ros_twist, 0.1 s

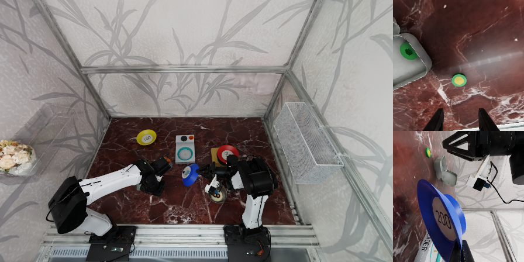R 272 -85 100, 9 99 -8, 6 8 99, 3. L 176 125 67, -1 1 -100, -25 -97 -1, 38. Camera -107 -85 905, 63 1 -78, 1 -100 -1

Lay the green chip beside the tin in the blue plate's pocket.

right_twist: {linear: {x: 0.000, y: 0.000, z: 0.000}, angular: {x: 0.00, y: 0.00, z: 0.00}}
right_gripper: {position: 0.000}
left_twist: {linear: {x: 0.000, y: 0.000, z: 0.000}, angular: {x: 0.00, y: 0.00, z: 0.00}}
left_gripper: {position: 0.038}
